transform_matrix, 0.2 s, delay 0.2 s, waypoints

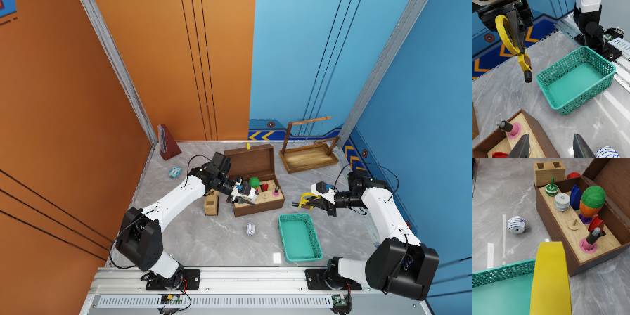R 230 -218 194, 22 82 -54, 98 -20 9, 10. L 227 -3 228, -21 -88 -42, -86 37 -35, 36. Camera -127 59 879, 65 1 -76, 0 -100 -1
right matrix: 0.040 0.975 0.218 0.230 0.540 -0.204 0.816 -0.218 0.840 0.085 -0.535 0.194; gripper: 0.010
left matrix: -0.466 -0.859 -0.213 0.227 -0.283 0.373 -0.884 -0.003 0.838 -0.352 -0.417 0.228; gripper: 0.036

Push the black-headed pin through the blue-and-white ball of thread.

right matrix: 0.586 0.795 0.156 0.153 0.178 -0.314 0.932 -0.215 0.790 -0.519 -0.326 0.144; gripper: 0.000
left matrix: -0.244 -0.897 -0.368 0.187 -0.441 0.441 -0.781 -0.092 0.863 -0.029 -0.504 0.140
